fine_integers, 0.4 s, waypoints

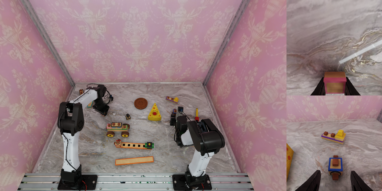R 400 -281 55, 94 -6 -33, -7 -100 -1, 53. L 433 245 14, 0 0 -100, -54 -84 0, 31. Camera -114 -57 872, 64 1 -77, 0 -100 -1
39961,-28053,5486,25329,-893,17990,5324,43299,24531,1431,-30123,8810,53,3053

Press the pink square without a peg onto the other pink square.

39920,-28060,5372,25367,-886,17922,5436,42835,24260,6582,-29456,10696,-16,2014
